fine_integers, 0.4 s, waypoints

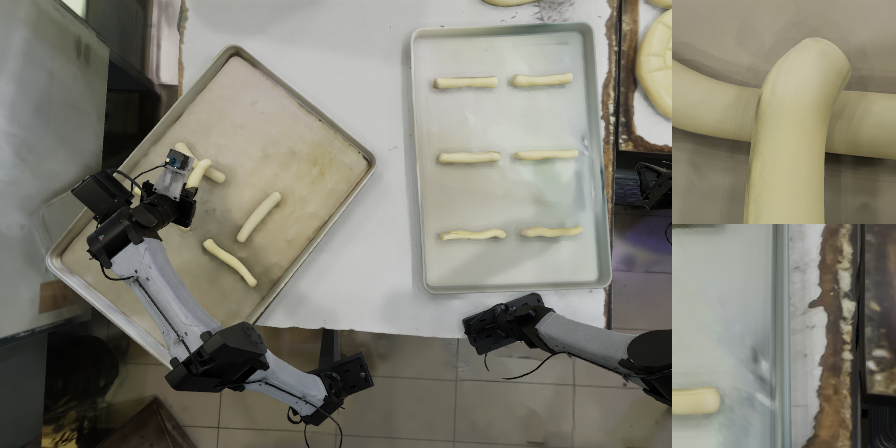R 241 -568 151, 72 -22 -65, -31 -95 -2, 40. L 540 359 97, 43 -26 -86, -68 -72 -12, 21. Camera 327 93 802, 4 -2 -100, -34 -94 0
24144,-56830,15147,27214,-4370,12495,4005,54027,35945,9697,27278,-11430,7924,2116

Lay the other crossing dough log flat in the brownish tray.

24157,-56846,15175,27212,-4368,12498,3928,52161,24745,12396,26508,-13080,8864,1552
